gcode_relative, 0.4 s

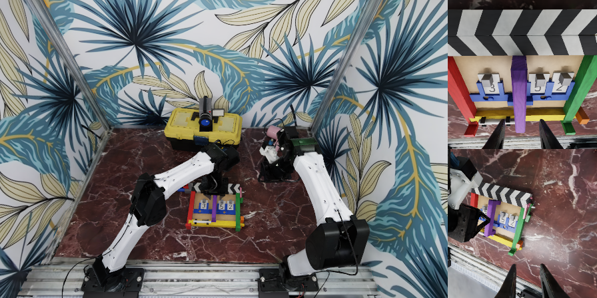R 289 -218 216, 14 36 -92, 23 -92 -33, 23. L 281 -42 87, -15 0 -99, -4 -100 1, 35. Camera -109 -63 898, 62 -1 -79, 0 -100 2

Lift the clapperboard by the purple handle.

T1 G91 G1 X0.0 Y0.0 Z0.0 A0.0 B0.0 C0.0 S23.2
T2 G91 G1 X0.0 Y0.4 Z1.1 A-0.1 B-0.1 C-0.2 S35.0
